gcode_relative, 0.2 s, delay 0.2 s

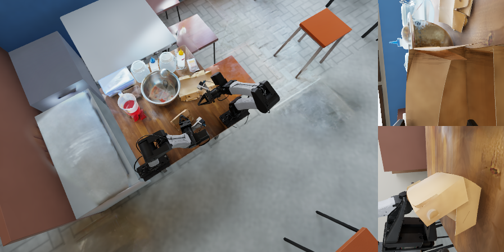R 153 -129 105, 6 94 -32, 0 -32 -95, 0. L 127 15 101, 94 -20 -29, -29 2 -96, 52. Camera -205 188 1128, 25 -17 -95, -55 -84 0

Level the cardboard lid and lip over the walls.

T2 G91 G1 X0.0 Y0.0 Z0.0 A0.0 B0.0 C0.0 S36.8
